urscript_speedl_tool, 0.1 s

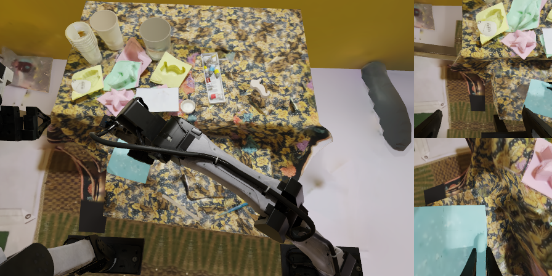R -187 659 228, -53 82 23, 32 -6 95, 9. L -394 509 229, 4 88 46, 100 -2 -5, 92. Camera 816, 0 94 35, 100 0 0

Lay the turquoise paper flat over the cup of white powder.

speedl(in_tool([-0.016, -0.001, 0.013, 0.01, -0.03, 0.00]), a=5) # right
rq_move(255) # right
speedl(in_tool([0.000, 0.000, 0.000, 0.00, 0.00, 0.00]), a=5) # left
rq_move(0) # left
